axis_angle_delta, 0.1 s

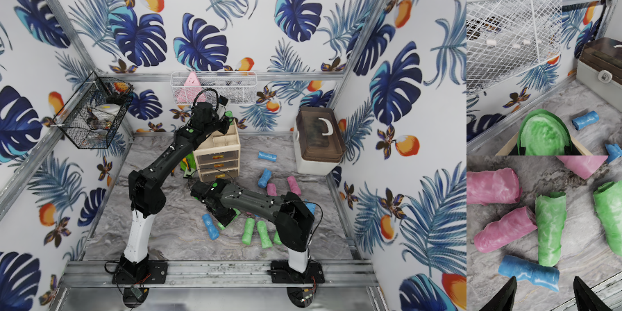R 193 -13 97, 10 -3 -99, -69 -72 -4, 61. L 564 -42 306, 75 -58 -32, -62 -79 -2, 25. Camera -116 -58 886, 62 0 -78, 0 -100 0

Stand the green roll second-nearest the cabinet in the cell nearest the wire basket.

right position: -0.4 -0.2 -0.3; rotation: -0.59 0.75 -0.30 3.2; gripper: 6.2
left position: -0.1 0.1 -0.3; rotation: 0.53 0.63 0.57 1.0; gripper: 0.0
